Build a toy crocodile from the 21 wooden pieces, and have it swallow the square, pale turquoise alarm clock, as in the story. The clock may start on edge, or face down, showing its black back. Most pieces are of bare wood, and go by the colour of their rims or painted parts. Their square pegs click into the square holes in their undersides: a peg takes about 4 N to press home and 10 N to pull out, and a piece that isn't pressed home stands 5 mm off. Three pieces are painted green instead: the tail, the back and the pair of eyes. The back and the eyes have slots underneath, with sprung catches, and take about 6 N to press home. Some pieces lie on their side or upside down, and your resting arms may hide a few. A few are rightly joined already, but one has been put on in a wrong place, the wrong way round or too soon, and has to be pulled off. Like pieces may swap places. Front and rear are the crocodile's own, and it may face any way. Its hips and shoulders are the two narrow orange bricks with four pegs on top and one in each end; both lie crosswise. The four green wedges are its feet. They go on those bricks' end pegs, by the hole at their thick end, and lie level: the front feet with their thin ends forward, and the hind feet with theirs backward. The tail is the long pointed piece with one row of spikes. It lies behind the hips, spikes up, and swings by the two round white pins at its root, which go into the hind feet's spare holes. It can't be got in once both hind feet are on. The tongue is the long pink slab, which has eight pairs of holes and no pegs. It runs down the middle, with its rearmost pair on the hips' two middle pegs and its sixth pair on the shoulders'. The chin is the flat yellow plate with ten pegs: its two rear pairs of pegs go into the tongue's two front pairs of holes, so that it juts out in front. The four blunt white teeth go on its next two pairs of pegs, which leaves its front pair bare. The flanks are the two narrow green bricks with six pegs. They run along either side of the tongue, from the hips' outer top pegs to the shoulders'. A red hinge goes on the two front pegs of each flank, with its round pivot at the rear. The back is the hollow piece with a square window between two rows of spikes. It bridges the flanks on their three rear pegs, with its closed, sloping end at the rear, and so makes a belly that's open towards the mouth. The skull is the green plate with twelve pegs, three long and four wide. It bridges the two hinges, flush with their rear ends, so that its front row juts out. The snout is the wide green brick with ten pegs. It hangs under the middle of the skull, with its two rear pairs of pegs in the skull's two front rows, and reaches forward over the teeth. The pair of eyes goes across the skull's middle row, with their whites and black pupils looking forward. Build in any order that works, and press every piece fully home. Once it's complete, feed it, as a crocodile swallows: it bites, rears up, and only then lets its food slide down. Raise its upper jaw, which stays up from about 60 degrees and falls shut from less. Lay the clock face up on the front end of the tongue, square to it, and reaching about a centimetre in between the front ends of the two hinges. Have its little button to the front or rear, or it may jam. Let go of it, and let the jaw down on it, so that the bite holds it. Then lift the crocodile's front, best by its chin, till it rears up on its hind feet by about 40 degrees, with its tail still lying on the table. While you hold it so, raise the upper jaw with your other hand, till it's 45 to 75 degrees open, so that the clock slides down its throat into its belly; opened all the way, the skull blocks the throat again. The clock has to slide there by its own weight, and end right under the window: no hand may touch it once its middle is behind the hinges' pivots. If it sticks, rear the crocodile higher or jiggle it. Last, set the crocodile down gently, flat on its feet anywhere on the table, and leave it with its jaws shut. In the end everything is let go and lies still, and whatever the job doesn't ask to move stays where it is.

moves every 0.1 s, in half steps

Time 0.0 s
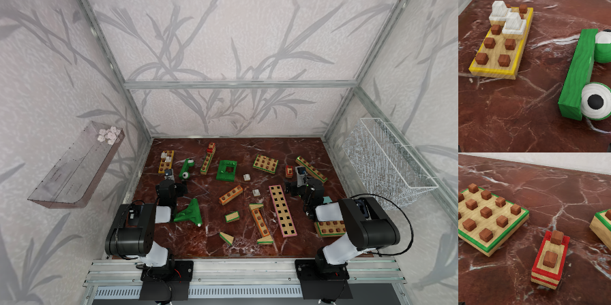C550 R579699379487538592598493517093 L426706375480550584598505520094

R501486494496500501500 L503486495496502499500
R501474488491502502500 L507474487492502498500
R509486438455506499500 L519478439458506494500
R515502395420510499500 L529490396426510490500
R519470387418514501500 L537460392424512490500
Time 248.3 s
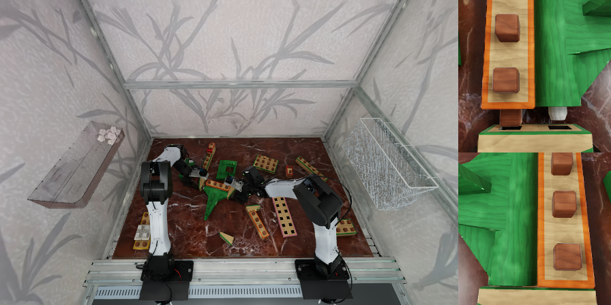C550 R499714365433571521530500595062 L460716377554582482469499405063

R513522489492502492490 L498496500
R513522489492502492490 L498496500
R513522489492502492490 L498496501
R513522489492502492490 L498496500
R513522489492502492490 L498496500
R513524489492502492490 L498500501
R513524489494502492490 L497502503501498502490
R515524487494502492490 L500502502
R513524487494502492490 L500504500
R515524487494502492490 L504502499
R515524489492502492490 L507500498
R513524489492502492490 L513500497
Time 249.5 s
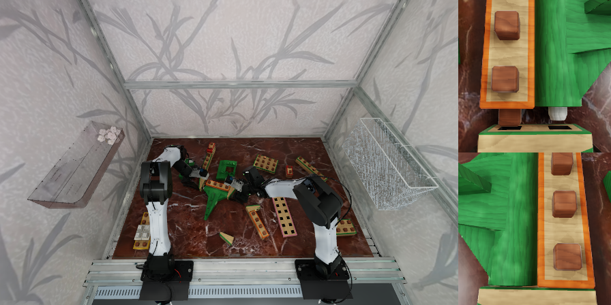C550 R499714365433571521530500595062 L460717377553583482470499405063

R513524487492502492490 L518498494500502500490
R515524489492502492490 L520498495
R513524489492502492490 L518498494499502498490
R514528485492500492490 L528494488496502493490
R512534482492500492490 L542488481495502488490
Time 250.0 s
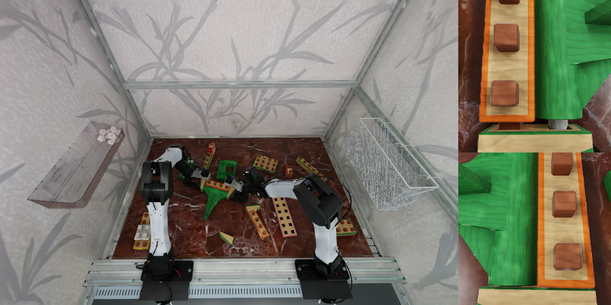C550 R499714365433571521530500595062 L462717376553583482470499405063

R511538480490500489490 L558482471490504481490
R510544476488500489490 L575474461486506474490
R509548473488498489490 L590466452481508467490
R508554469486498488490 L602460444477508459490
R508554469486498488490 L602460444477508459490
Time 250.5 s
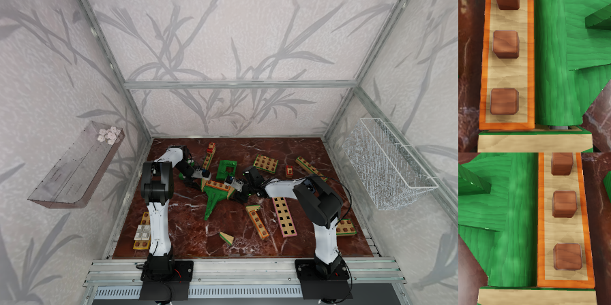C550 R499714365433571521530500595062 L463717376553583482470499405063

R507554471488498489490 L600460446477508459490
R507554471488498489490 L597460447476508461490
R507554471488498489490 L597460447476508461490
R510546476488500489490 L569472463484504471490
R511536480490500489490 L541484477490502483490
R512530484492502492490 L514492491496500493490
R515524489492502492490 L488498505501498502490
R515524489492502492490 L491498504
R513524489492502492490 L493498502
R513524489492502492490 L495498503
R513524489492502492490 L495498503
R513524489492502492490 L495498503
R513524489492502492490 L495498503
R513524489492502492490 L496498501
R513524489492502492490 L498498501
R513524489492502492490 L498498501
R513524489492502492490 L498498501
R513524489492502492490 L498498501
R513524489492502492490 L498498501
R513524489492502492490 L498498501
R502502500497500497490 L500500500500500500522
R491480510501500502490 L500502500500500500522
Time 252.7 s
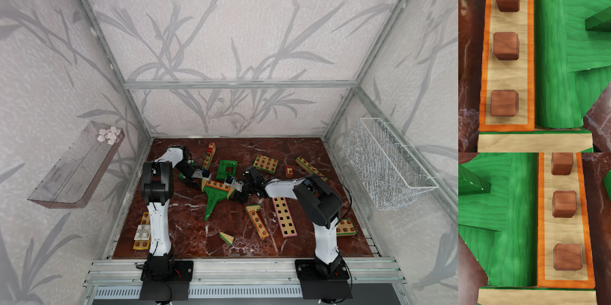C550 R499714365433571521530500595062 L463717376553583482469499405073

R491482510 L500502500500500500520
R491482510
R491482510503500503522 L504498499
R491482512503500503522 L506498499
R491482512503500503520 L506498499
